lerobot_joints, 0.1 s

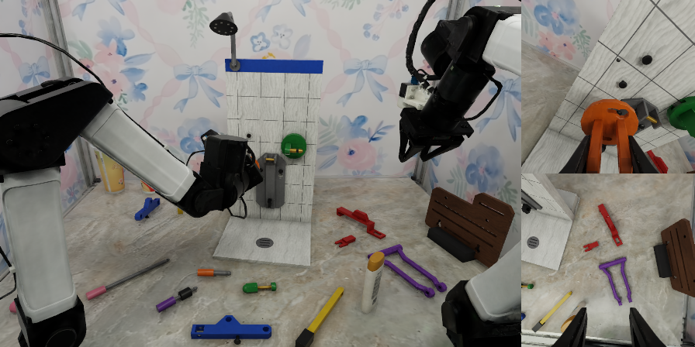R joints 1 67 83 -78 -2 -4, 251 -288 274, 46 6 -88, 11 -99 -1, 39. L joints -47 96 46 37 -36 -43, 384 38 185, 97 -18 -19, -4 -82 57, 32. Camera -317 18 484, 92 -2 -40, -2 -100 1
{"right_j1.pos": 1.3, "right_j2.pos": 66.9, "right_j3.pos": 82.8, "right_j4.pos": -77.6, "right_j5.pos": -2.0, "right_j6.pos": -3.6, "right_grip.pos": 43, "left_j1.pos": -47.1, "left_j2.pos": 95.7, "left_j3.pos": 46.2, "left_j4.pos": 36.9, "left_j5.pos": -36.2, "left_j6.pos": -42.5, "left_grip.pos": 35}

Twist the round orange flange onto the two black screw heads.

{"right_j1.pos": 1.3, "right_j2.pos": 66.9, "right_j3.pos": 82.8, "right_j4.pos": -77.6, "right_j5.pos": -2.0, "right_j6.pos": -3.6, "right_grip.pos": 44, "left_j1.pos": -46.0, "left_j2.pos": 97.1, "left_j3.pos": 47.6, "left_j4.pos": 48.2, "left_j5.pos": -36.9, "left_j6.pos": -38.8, "left_grip.pos": 23}
